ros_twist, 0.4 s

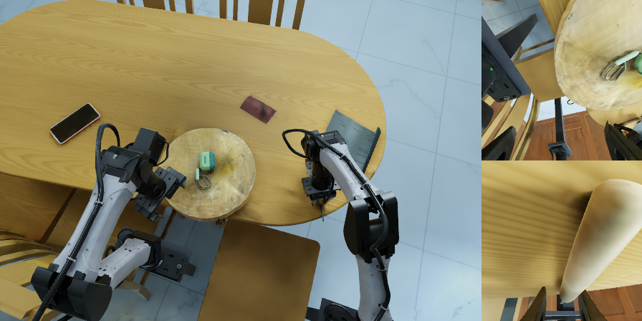R 317 -115 15, -32 -23 -92, 49 -87 5, 30. L 144 277 162, 3 -23 -97, 96 -25 9, 87. Camera -4 32 967, 36 12 -92, 32 -95 0

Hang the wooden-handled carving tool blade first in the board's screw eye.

right_twist: {linear: {x: 0.031, y: 0.005, z: 0.026}, angular: {x: 0.10, y: -0.09, z: -0.10}}
right_gripper: {position: 0.039}
left_twist: {linear: {x: 0.000, y: 0.000, z: 0.000}, angular: {x: 0.00, y: 0.00, z: 0.00}}
left_gripper: {position: 0.087}
